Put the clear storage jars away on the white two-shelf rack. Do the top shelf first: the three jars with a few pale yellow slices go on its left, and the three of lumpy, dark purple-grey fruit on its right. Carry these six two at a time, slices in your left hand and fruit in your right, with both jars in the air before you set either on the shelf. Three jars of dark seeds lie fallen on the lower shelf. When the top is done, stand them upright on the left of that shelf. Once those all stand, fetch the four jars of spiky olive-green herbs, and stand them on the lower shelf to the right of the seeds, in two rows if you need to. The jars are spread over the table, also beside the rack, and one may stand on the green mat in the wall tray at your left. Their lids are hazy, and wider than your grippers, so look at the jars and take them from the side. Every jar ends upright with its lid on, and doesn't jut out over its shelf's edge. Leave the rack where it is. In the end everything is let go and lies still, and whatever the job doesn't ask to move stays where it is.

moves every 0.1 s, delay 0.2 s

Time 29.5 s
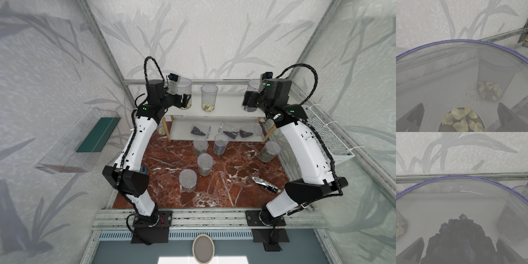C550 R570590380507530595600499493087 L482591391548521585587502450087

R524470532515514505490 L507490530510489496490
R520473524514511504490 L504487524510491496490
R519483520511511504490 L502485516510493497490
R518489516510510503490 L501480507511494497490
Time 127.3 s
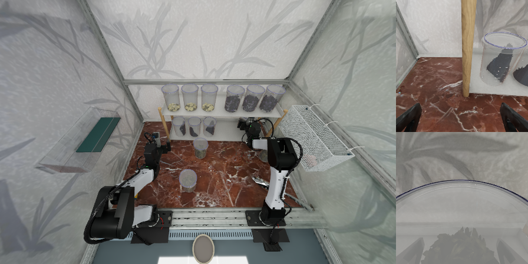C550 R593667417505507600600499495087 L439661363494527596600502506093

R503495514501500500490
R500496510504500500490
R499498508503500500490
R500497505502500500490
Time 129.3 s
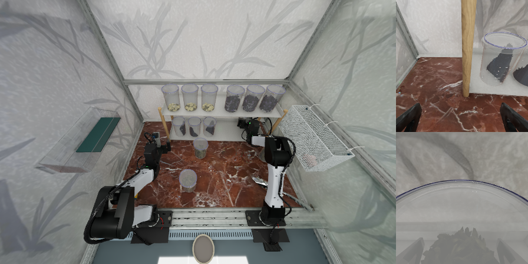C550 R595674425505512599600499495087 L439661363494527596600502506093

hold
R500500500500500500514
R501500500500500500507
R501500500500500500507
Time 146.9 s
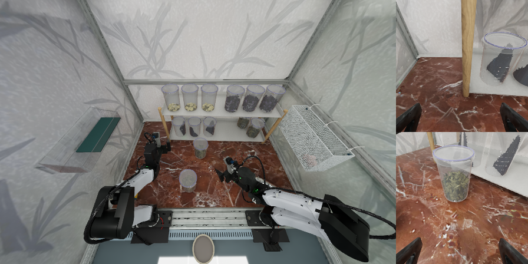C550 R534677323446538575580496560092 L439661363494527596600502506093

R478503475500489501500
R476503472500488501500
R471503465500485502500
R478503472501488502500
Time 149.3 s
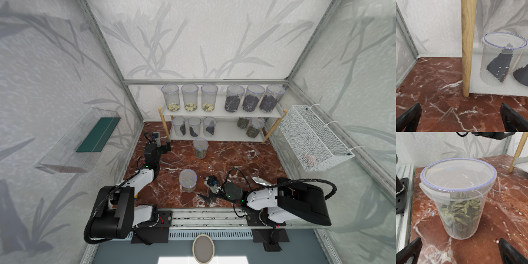C550 R504682295412528538540500592092 L439661363494527596600502506093

R499496500
R499497500
R499498500
hold
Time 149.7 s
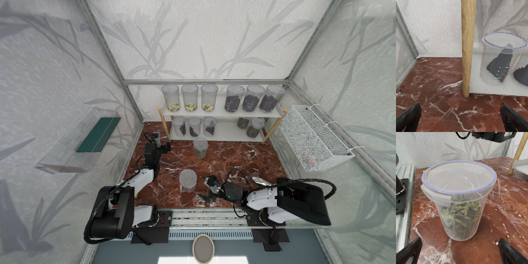C550 R503682296411527538539499592092 L439661363494527596600502506093

hold
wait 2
R488503504
R475504508
R467505511
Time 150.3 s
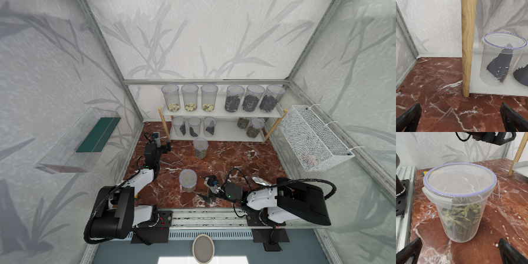C550 R503681296411526538539498592092 L439661363494527596600502506093

R469503511
R477502507
R481502505
R485502504
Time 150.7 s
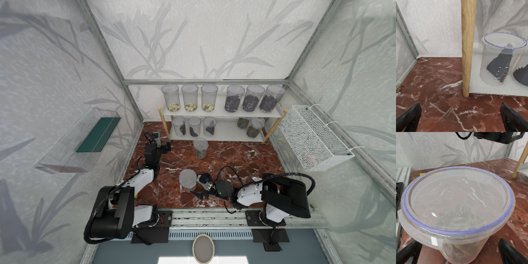C550 R493683300411527538539498592092 L439661363494527596600502506093

R486503504
R489504502
R493504501
R494504501
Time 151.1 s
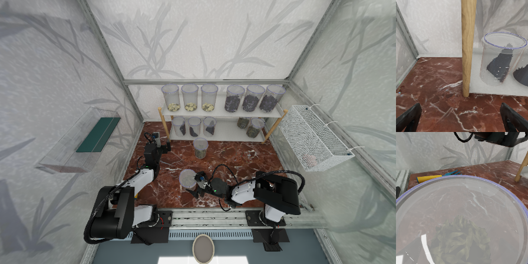C550 R487683302411525538539498592092 L439661363494527596600502506093

R494505501
R493507501
R493508501
R496507500
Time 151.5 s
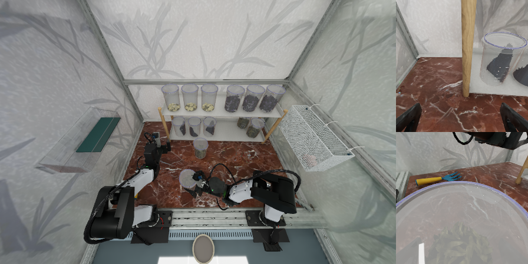C550 R485683303411524538539498592092 L439661363494527596600502506093

R498506499
R500506498
R501507498
R501507498
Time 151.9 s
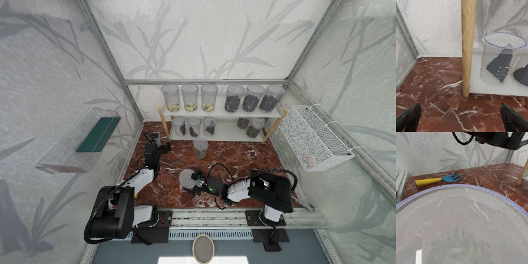C550 R483683304411524538539498592092 L439661363494527596600502506093

R501507498
R501507498
R501505498
R501503499
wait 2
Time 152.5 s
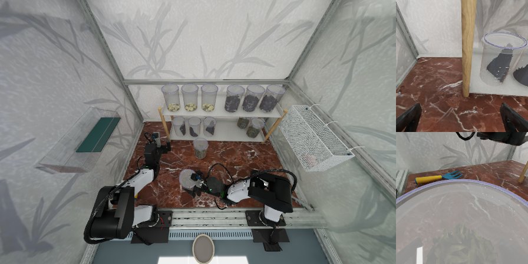C550 R483684303411526537538498592093 L439661363494527596600502506093

hold
hold
R500499500500501501460
R500499500500501501460
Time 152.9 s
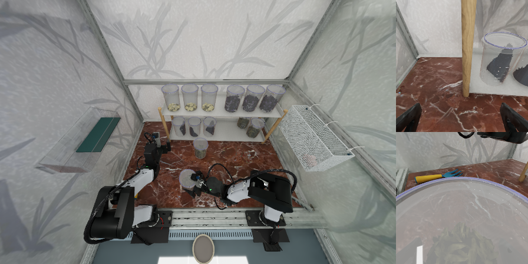C550 R483685303411527537538498592093 L439661363494527596600502506093

R500499500500500501460
R500499500500500501460
R500500500500500501460
R502480502500502502490
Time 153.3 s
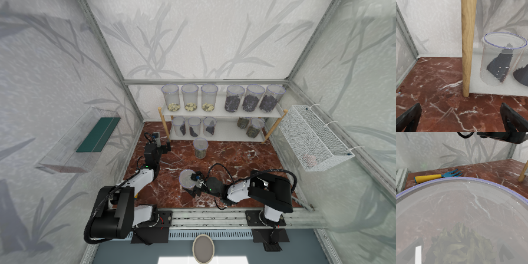C550 R483685303411527538539498592088 L439661363494527596600502506093

R504461505500503504490
R518450512500506504490
R529442519501508505490
R537454526501510504490
R542473532500511501490
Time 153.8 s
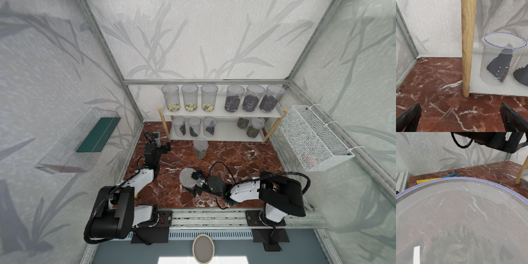C550 R485676303412526539540499592088 L439661363494527596600502506093

R541489531499510499490
R528495519499506498490
R527491518500505500490
R528486520501505502490
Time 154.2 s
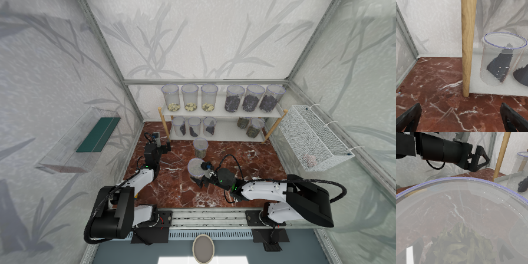C550 R498668314418525551552499585088 L439661363494527596600502506093

R535484526502507502490
R528485521503506502490
R525482520504505503490
R525479521504505503490
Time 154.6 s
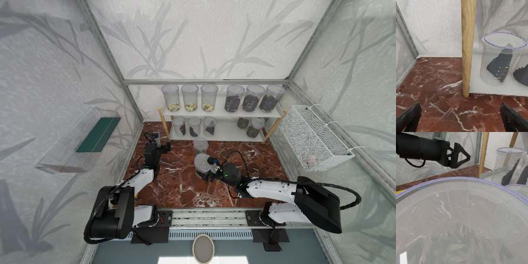C550 R506666320421526556558500582088 L439661363494527596600502506093

R530476527505507504490
R526476523505506504490
R525477523505506503490
R526479524504506502490
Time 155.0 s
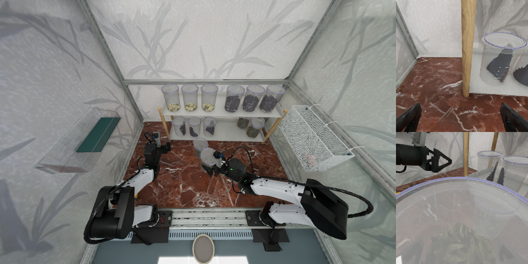C550 R514664328426524563565500576088 L439661363494527596600502506093

R531478530504508502490
R524476525505506503490
R522474526506506503490
R522473529506506503490
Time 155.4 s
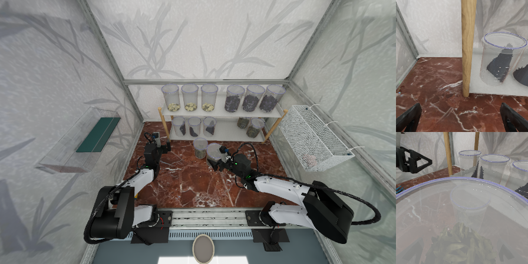C550 R523664335432526569571500570088 L439661363494527596600502506093

R527473535506508502490
R522475530506507502490
R520476529506506502490
R520474530507506503490
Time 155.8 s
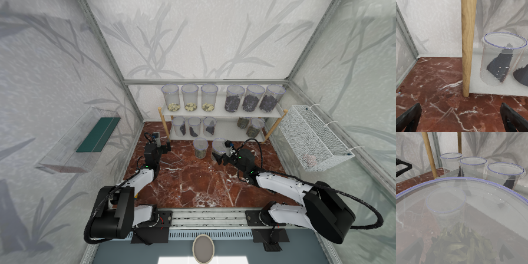C550 R532661345440525576579500562088 L439661363494527596600502506093

R524470537508508503490
R520469532509507503490
R518468532511506503490
R519468535512506503490
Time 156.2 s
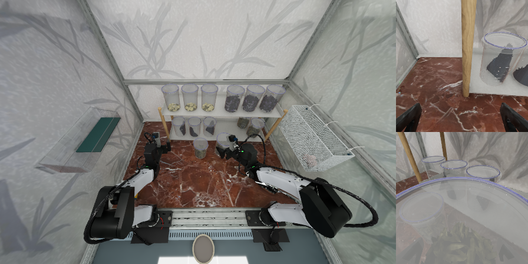C550 R538660353446525581583500556088 L439661363494527596600502506093

R523465541513507503490
R519463535513506503490
R516463536516504503490
R515467539517504503490
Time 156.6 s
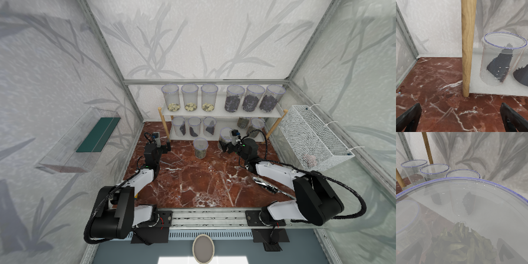C550 R545658365454523586588499548088 L439661363494527596600502506093

R517471545518505503490
R514470534516504503490
R510474532514502502490
R508479533512501502490
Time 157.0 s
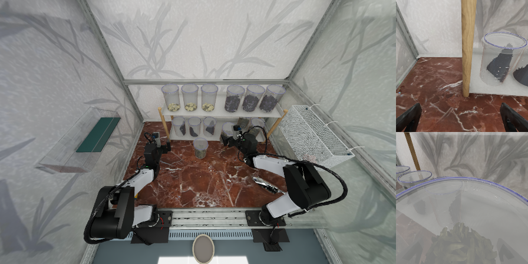C550 R549660376458518589590497543088 L439661363494527596600502506093

R508488540509501501490
R509491532507501501490
R507493531505501501490
R504493534504500501490
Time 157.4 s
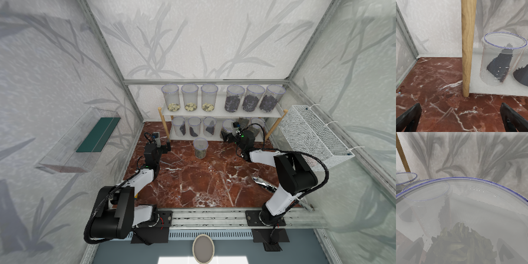C550 R550663385460516590591497541088 L439661363494527596600502506093

R504496540502501501490
R505496531
R502493525500500500490
R497488523498500500490
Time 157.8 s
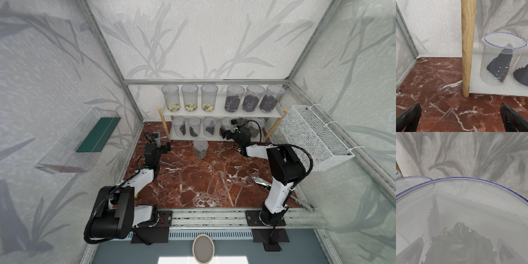C550 R551668396461519590591498540088 L439661363494527596600502506093

R496485523502500501490
R497487520504500501490
R500496511503500500490
R501500507501500500490
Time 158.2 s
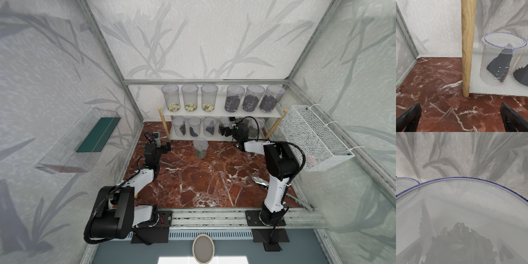C550 R549668402461521590592498540088 L439661363494527596600502506093

R502497504501501500490
R503493503501501500490
R503493503501500500490
R502495503501500499490
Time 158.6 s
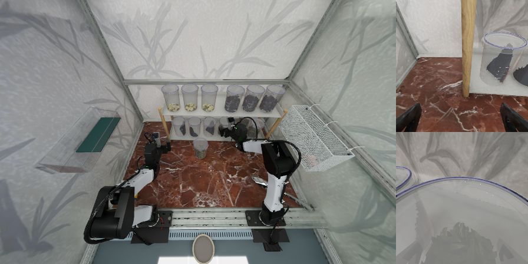C550 R549673402461524589591499540088 L439661363494527596600502506093

R503496503501500499490
R503497503501501499490
R503499502500501499490
R503499502
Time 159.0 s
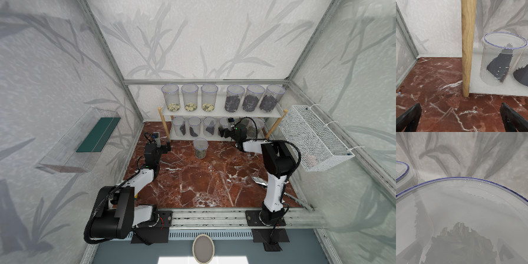C550 R549674402461526588591499540088 L439661363494527596600502506093

R502499502
R502498502
R503499502
R503499502
R503499502
R502498502
R502499502
R502498502
R502498502
R502499501
R502498501
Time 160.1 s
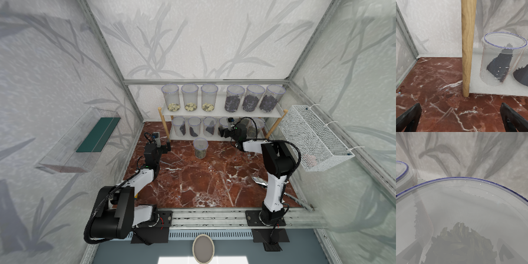C550 R549674402461527588591499541088 L439661363494527596600502506093

hold
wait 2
R500499500500500500514
R500499500500500500506
R500499500500500500506
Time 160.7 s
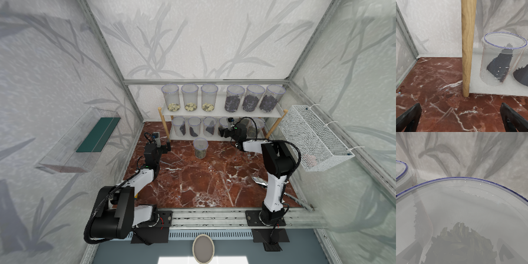C550 R549674402461527588591499540088 L439661363494527596600502506093

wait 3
R504496489501498500500
R508493479502498500500
R514492466502498500500
R517485458503498501500
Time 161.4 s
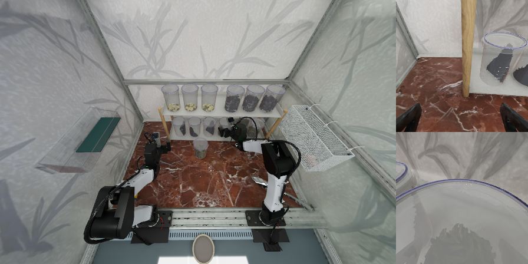C550 R550675401462527588592499540092 L439661363494527596600502506093

R515479461505497502500
R508477459507496503500
R501480457508495504500
R497484457508495504500
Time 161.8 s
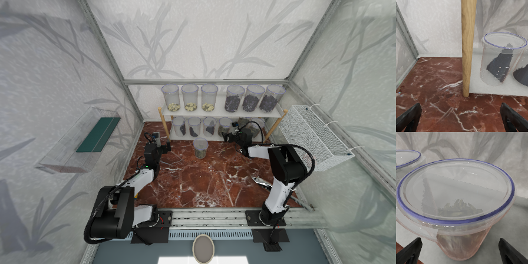C550 R555674390462528588592499540092 L439661363494527596600502506093

R488489460508495504500
R481493461508494504500
R474497462507494504500
R472502462505494503500
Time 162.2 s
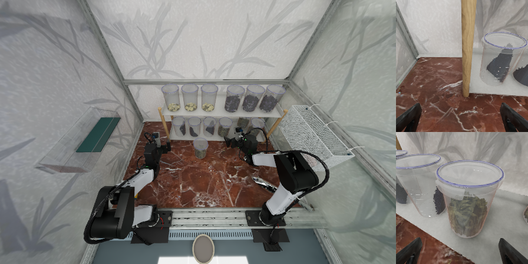C550 R556672378459523588590498543092 L439661363494527596600502506093

R473503465505494504500
R474505465504495504500
R481503473503496504500
R480503472503496504500
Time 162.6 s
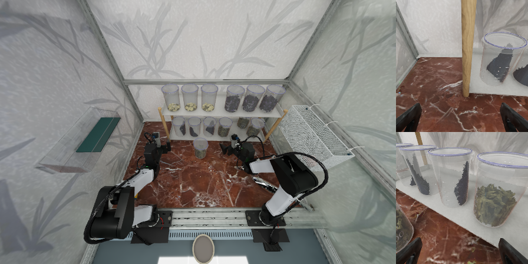C550 R545676365451521585586498551092 L439661363494527596600502506093

R479504469503496504500
R474508462503494504500
R482507472502496503500
R483507474502496503500
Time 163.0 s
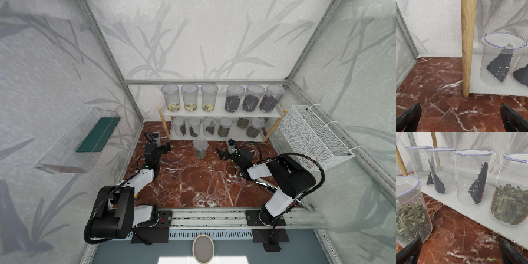C550 R539677358446517582583498555092 L439661363494527596600502506093

R481506473502496503500
R475510465501493503500
R482509472500495502500
R483506482501496502500
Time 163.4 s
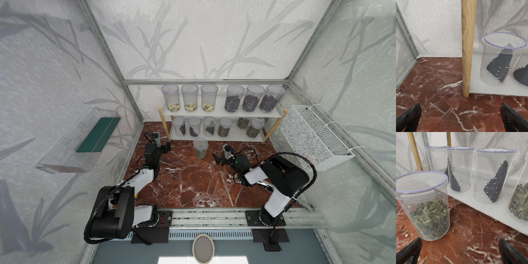C550 R530680348439515578579498562092 L439661363494527596600502506093

R483504489501496502500
R480506490500495502500
R480503493500495502500
R483499495501496503500
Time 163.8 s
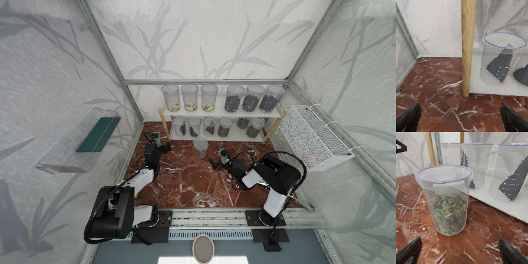C550 R525682344436515575576498565092 L439661363494527596600502506093

R489499495501498502500
R492500498
R493500500
R492500503
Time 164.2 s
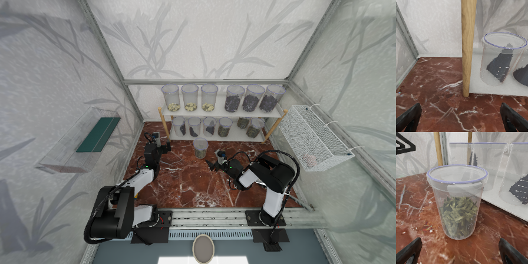C550 R520683343433514573573497568092 L439661363494527596600502506093

R492502502
R492504502498499501500
R493505500
R495507498497499500500
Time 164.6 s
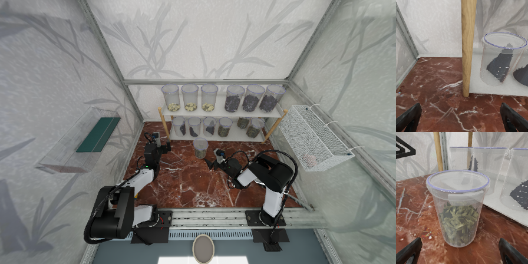C550 R518681345433511573573497568093 L439661363494527596600502506093

R497508496497499500500
R498509495497499499500
R498508495497499500500
R498506496
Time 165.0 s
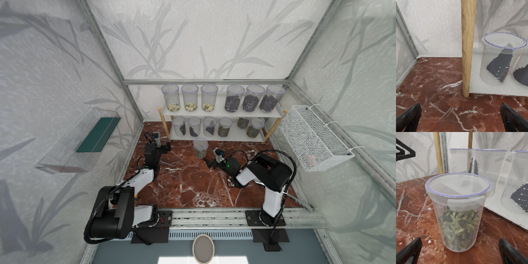C550 R517681346433511573573497568093 L439661363494527596600502506093

R499506496
R500504497
R500503498
R501503498
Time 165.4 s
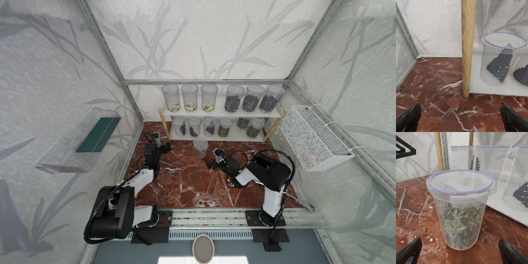C550 R517682346432512573573498568093 L439661363494527596600502506093

R501503498
R501502498
hold
hold
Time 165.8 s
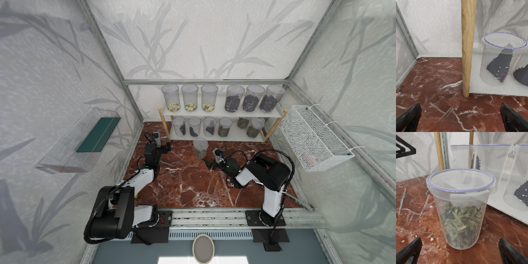C550 R517683346432512572573499568093 L439661363494527596600502506093

hold
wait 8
R491500510
R481501520
R474500528
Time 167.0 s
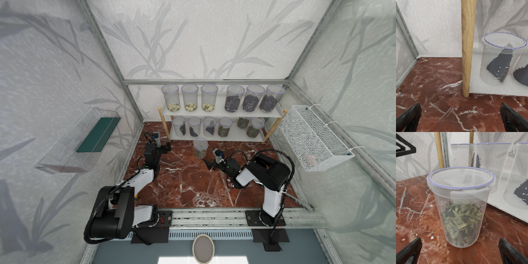C550 R517683345432513572573499568093 L439661363494527596600502506093

R474501528
R481504522
R485508518497501497500
R488508516497501497500
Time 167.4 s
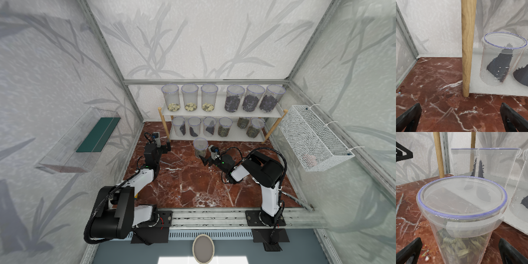C550 R509682352431509572572499569093 L439661363494527596600502506093

R488506515498501498500
R490506513
R493505510
R494504510
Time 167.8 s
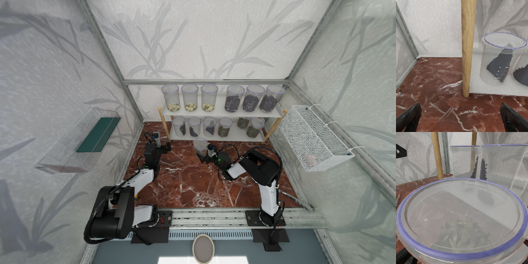C550 R505683357431511572572499569093 L439661363494527596600502506093

R493502510
R492502511
R492503511
R494503509
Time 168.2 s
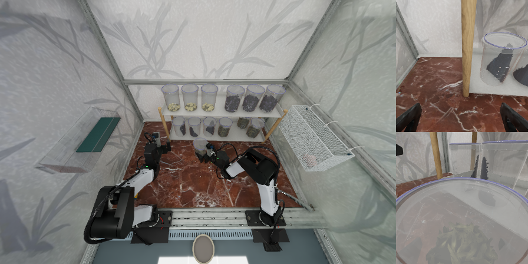C550 R504684358431511572572499569093 L439661363494527596600502506093

R496503506
R497502505
R498501505
R498501505
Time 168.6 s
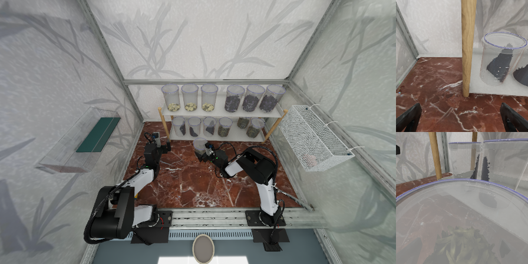C550 R503684359431511572572499569093 L439661363494527596600502506093

R498501505
R498501504
R499502502
R500502501
hold
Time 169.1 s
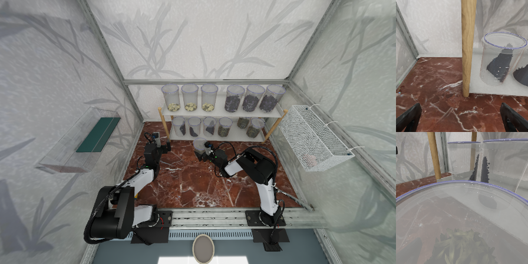C550 R502684360432512572572499569093 L439661363494527596600502506093

hold
hold
hold
hold
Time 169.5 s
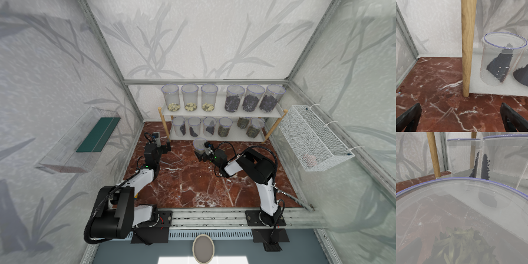C550 R502685360432513572573499569093 L439661363494527596600502506093

R500499500500500500460
R500499500500500500460
R500499500500500500460
R500499500500500500460
R500499500500500500460
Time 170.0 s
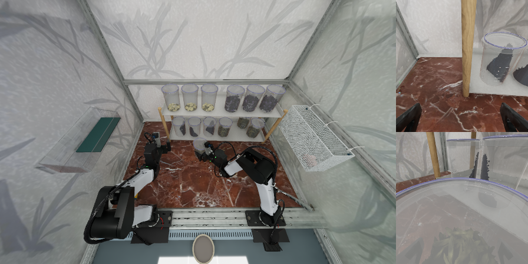C550 R502685361432513572573499569088 L439661363494527596600502506093

R502480498501500501490
R504461496503501502490
R516447489503506503490
R529434483505511505490
R538441484505512505490
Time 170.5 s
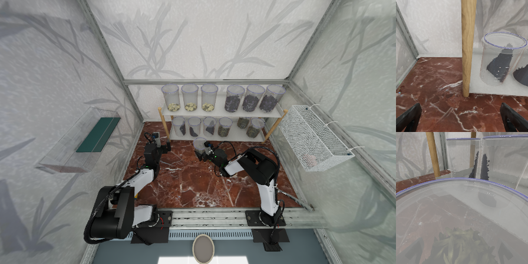C550 R503683360433515572573499568088 L439661363494527596600502506093

R543454489504513504490
R544470493503512503490
R548480497502512502490
R552482503502513502490
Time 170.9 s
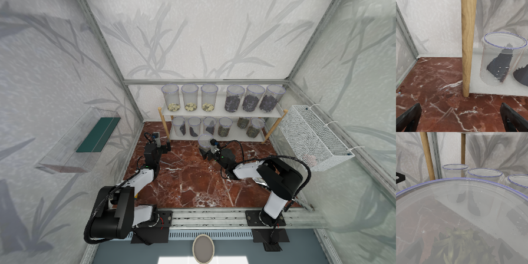C550 R511667354439511579579498561088 L439661363494527596600502506093

R551479505503513503490
R550478505504513504490
R550479504504512504490
R547481504503511503490
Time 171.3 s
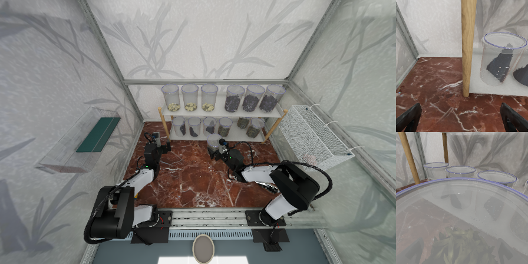C550 R526665355450513585586497551088 L439661363494527596600502506093

R548481506503511503490
R547481506504511503490
R546483505504511503490
R544481507504510503490
